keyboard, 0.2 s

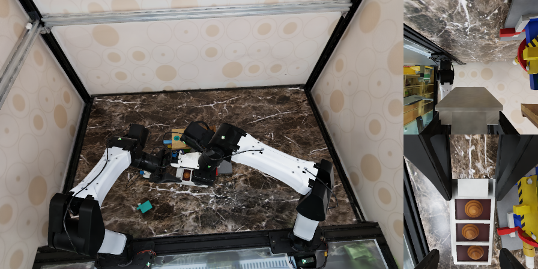R -10 730 315, -28 96 3, 12 0 99, 61. L -79 754 327, 83 55 -10, 12 0 99, 50. Camera 927, 0 84 54, 100 0 0

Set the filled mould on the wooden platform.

L> x42
